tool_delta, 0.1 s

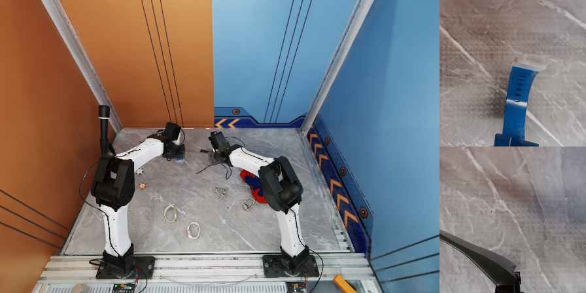R -11 763 599, -22 78 59, 94 1 34, 15. L -201 765 614, 7 87 48, 100 -6 -4, 20. Camera 855, 1 75 66, 100 -1 0

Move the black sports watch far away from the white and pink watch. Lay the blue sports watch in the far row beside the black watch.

R514517537497495501485 L523474526520501472485
